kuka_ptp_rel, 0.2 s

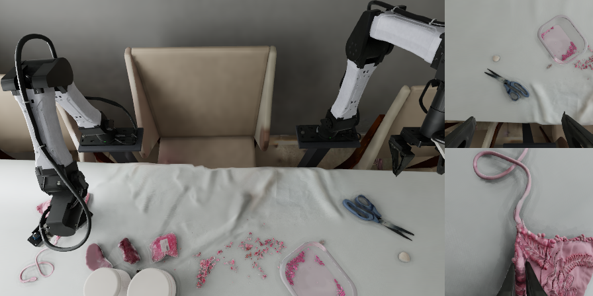R joints 5 96 50 -31 29 33, 323 -454 32, 26 -46 -85, -56 -79 25, 9. L joints 12 77 99 -84 7 12, 278 440 312, 50 0 -87, -2 -100 -1, 92. Camera 499 1 842, -47 1 -88, 2 100 0

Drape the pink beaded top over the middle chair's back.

R: PTP_REL {A1 3.96, A2 2.22, A3 14.24, A4 -20.51, A5 12.49, A6 8.83}
R: GRIP(0.0)
